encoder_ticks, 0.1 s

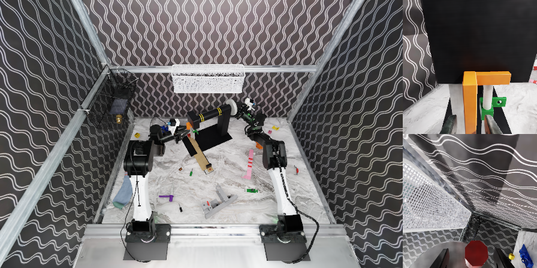R joints 5 164 130 63 -44 102, 666 -128 210, 56 75 36, 35 18 -92, 44. L joints 0 129 69 61 63 0, 512 153 154, 46 -89 0, -89 -46 -1, 29. Camera -125 62 900, 63 0 -78, 0 -100 0
2105,3912,3528,2770,1543,3204,44,2045,3513,2833,2740,2764,2046,29

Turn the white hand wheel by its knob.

2108,3919,3543,2751,1556,3195,37,2041,3514,2833,2732,2757,2049,28
